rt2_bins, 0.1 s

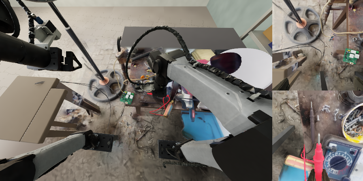R 271 -98 123, -1 -1 -100, 100 -1 -1, 10. L 277 278 318, 48 0 -88, 2 -100 1, 93. Camera 66 -18 574, 43 7 -90, 9 -100 -3

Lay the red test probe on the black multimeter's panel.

0 128 128 128 128 128 128 255 128 128 128 128 128 128 0
